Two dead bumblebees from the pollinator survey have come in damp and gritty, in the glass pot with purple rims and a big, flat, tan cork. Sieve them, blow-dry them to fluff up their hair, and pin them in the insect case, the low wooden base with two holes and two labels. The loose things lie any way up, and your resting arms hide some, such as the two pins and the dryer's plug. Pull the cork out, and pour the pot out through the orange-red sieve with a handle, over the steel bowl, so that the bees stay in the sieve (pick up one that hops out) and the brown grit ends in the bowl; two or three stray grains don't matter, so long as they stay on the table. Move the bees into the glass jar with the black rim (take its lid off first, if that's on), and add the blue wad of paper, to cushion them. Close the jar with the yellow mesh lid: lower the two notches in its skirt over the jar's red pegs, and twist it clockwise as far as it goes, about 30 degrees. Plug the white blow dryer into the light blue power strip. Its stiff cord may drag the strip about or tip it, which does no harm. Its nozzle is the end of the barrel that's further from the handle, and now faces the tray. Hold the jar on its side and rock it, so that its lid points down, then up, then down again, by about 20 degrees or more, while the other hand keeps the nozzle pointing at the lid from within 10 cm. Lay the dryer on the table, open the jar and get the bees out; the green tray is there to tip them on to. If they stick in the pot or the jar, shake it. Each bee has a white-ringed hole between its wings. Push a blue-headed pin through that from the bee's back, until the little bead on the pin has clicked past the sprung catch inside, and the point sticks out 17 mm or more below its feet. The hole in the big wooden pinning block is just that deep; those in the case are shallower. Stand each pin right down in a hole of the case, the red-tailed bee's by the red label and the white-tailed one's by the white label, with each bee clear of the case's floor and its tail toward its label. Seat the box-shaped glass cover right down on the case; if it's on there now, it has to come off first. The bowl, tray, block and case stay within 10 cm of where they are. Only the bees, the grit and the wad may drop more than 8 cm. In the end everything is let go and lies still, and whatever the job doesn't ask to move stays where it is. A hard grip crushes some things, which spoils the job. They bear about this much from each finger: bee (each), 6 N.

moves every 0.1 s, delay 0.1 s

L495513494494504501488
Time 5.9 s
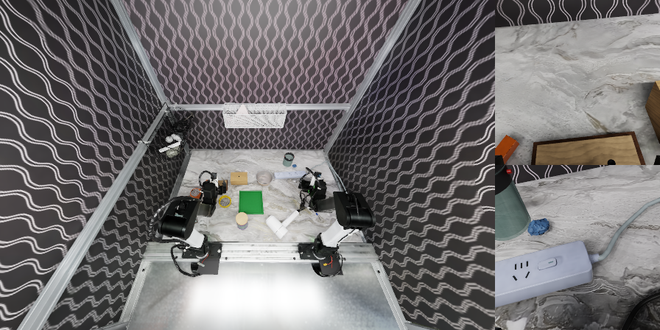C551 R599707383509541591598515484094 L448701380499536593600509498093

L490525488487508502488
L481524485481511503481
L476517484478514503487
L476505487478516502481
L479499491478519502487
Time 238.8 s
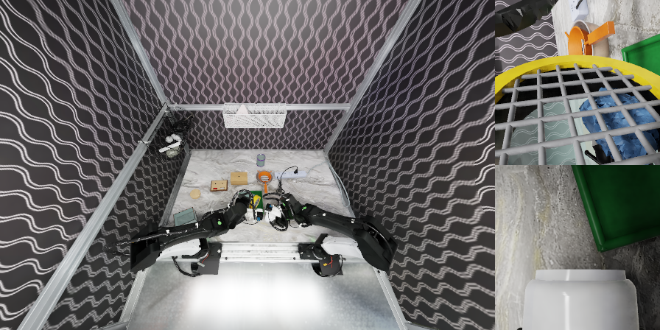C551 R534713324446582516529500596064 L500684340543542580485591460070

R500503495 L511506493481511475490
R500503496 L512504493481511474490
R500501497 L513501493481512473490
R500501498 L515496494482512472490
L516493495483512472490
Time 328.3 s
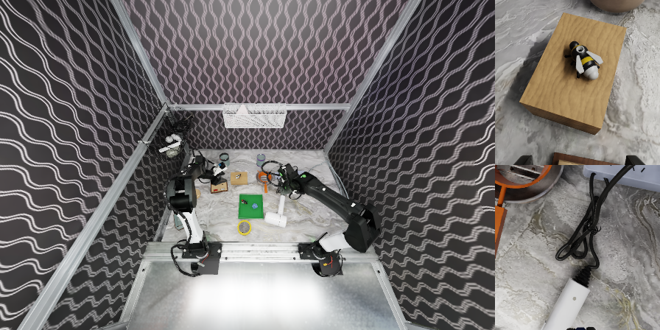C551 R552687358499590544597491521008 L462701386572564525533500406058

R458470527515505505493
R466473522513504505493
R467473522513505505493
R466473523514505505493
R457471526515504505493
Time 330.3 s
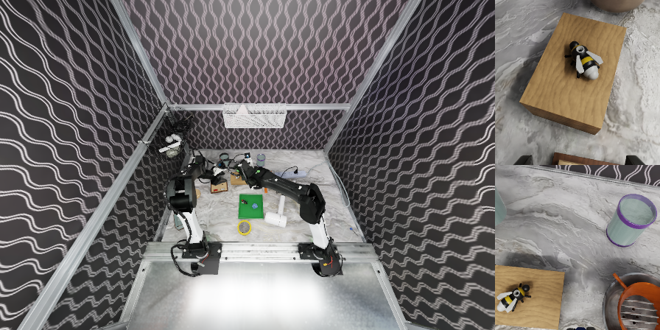C551 R502678386499562579599491509008 L462701386572564525533500406058

R463474519522505508493
R463481516525505509493
R465484514527506509493
R472492511527506510493
R479501507524506509493
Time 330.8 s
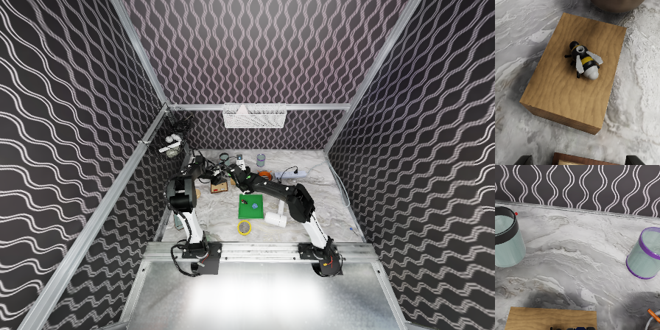C551 R490680392499543590600494504008 L462701386572564525533500406058

R486504504520505507493
R489494503517504508493
R490487502513503508493
R492486500510502508493
R492489498508502507493
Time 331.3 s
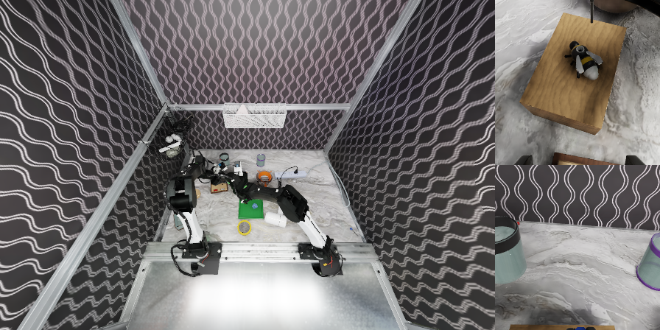C551 R487687394501528596600495500008 L462701386572564525533500406058

R493496496505501505493
R493496496504501504493
R493497496503501503493
R492497497504501503493
R492499497503500503493
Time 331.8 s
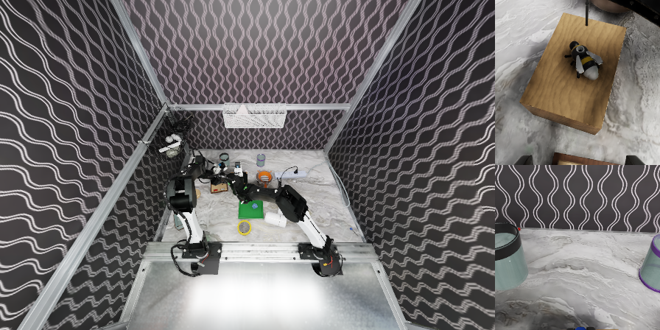C551 R487688394502525597600498499008 L462701386572564525533500406058

R492499496503500503493
R493496496503500503493
R493493496503500504493
R493492496503500504493
R493492496503500503493
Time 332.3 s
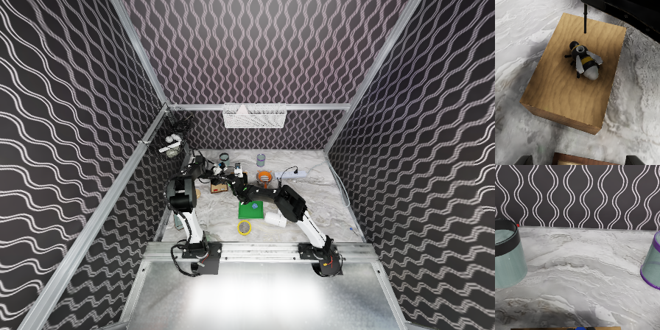C551 R487690394502525597600498499008 L462701386572564525533500406058

R493492496503500503493
R494493497502500503493
R496494498
R498496500
R499496502
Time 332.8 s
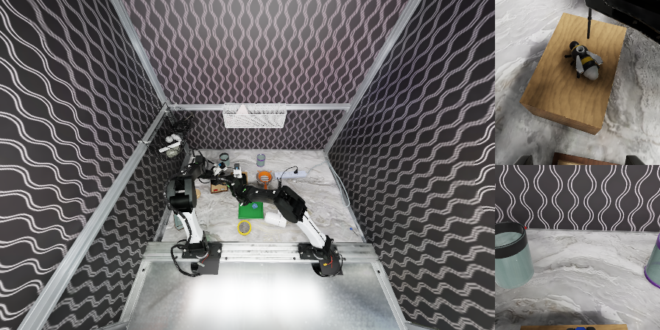C551 R485689393501523597600499499008 L462701386572564525533500406058

R499496502
R499496501
R499496501
R500498501
R500498501
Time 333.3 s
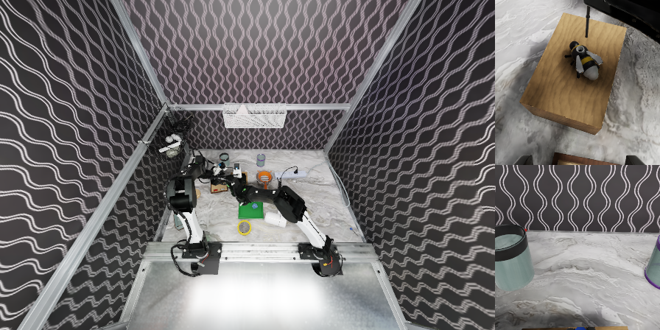C551 R485689393501523597600500499008 L462701386572564525533500406058

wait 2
R501502502
R501504504500501499493
R500507505
R500509504
R501510503
